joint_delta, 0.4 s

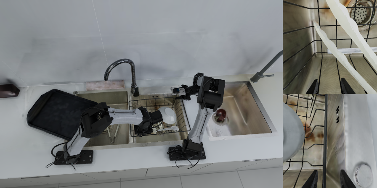R joints -17 123 76 -45 -41 -117, 386 -311 12, 17 63 -76, 96 6 26, 36. L joints -71 126 87 -50 0 -75, 137 -72 -6, 1 -1 -100, 7 -100 1, 36. Camera -187 -38 942, 54 -3 -84, -4 -100 1

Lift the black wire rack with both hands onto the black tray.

R500503492505500511499 L500500500500500500464
